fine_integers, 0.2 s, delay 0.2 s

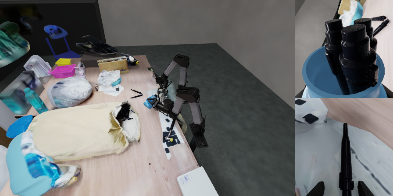R 227 -203 16, 36 74 -57, 89 -46 -4, 49. L 352 -65 109, 73 -68 -4, -32 -28 -91, 83. Camera 461 783 954, -7 -73 -68, -100 9 0
22731,-20326,1620,-20664,-12271,-10510,4915,35162,-6480,10941,-12269,16979,-19734,8318

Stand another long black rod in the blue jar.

23173,-20860,238,-20886,-12777,-10570,4542,35163,-6479,10914,-12289,17002,-19709,4192
